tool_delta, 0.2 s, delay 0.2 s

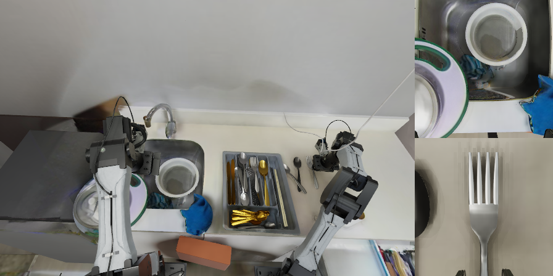R 544 829 495, 1 97 24, 100 0 -5, 28. L -193 584 350, 2 90 43, 100 -1 -3, 92. Camera 877, 2 78 63, 100 -3 0

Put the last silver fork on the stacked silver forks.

R492499520501499500501 L500500500500500500500
